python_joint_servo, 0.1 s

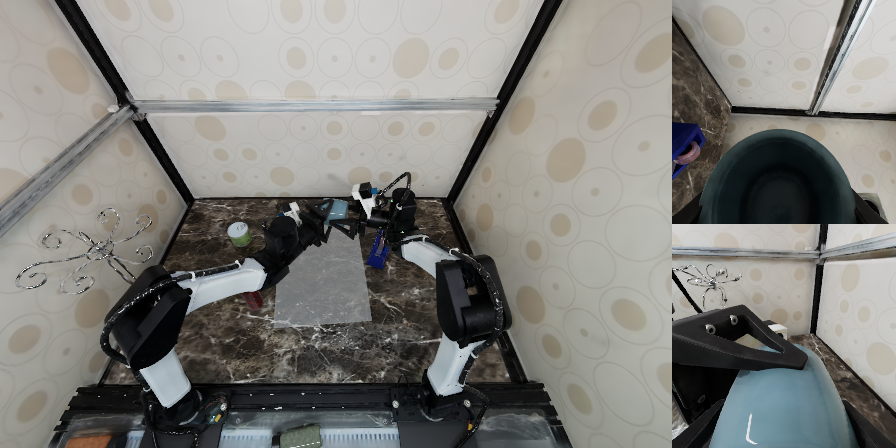R joints 10 106 67 35 -66 -3, 429 -71 266, 24 97 -1, 97 -24 -1, 77. L joints -41 106 65 39 -2 -90, 433 -49 261, 79 -62 -3, 3 -1 100, 74. Camera -58 -57 797, 64 -1 -77, -1 -100 1
right.servo_j([0.179, 1.851, 1.176, 0.610, -1.151, -0.053])
right.gripper.move(0.077)
left.servo_j([-0.714, 1.855, 1.142, 0.687, -0.032, -1.578])
left.gripper.move(0.074)

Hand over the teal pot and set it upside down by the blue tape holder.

right.gripper.move(0.063)
left.gripper.move(0.063)
